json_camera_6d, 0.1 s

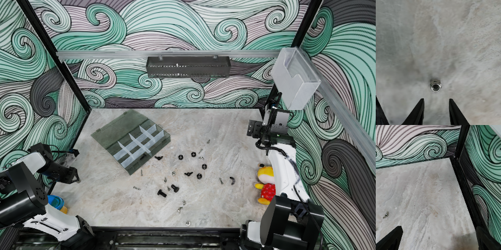R 325 12 799, 16 -17 97, 98 15 -14, 92. L -536 248 863, 7 50 86, 98 13 -15, 31. Camera 866, -1 -64 -76
{"right": {"position": [0.325, 0.012, 0.799], "rotation": [0.127, -0.973, -0.190, 0.978, 0.155, -0.137], "gripper": 0.092}, "left": {"position": [-0.536, 0.248, 0.863], "rotation": [0.183, -0.858, 0.480, 0.981, 0.126, -0.150], "gripper": 0.031}}

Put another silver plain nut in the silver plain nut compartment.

{"right": {"position": [0.325, 0.012, 0.799], "rotation": [0.127, -0.973, -0.190, 0.978, 0.155, -0.137], "gripper": 0.092}, "left": {"position": [-0.537, 0.251, 0.862], "rotation": [0.185, -0.851, 0.492, 0.981, 0.133, -0.138], "gripper": 0.032}}
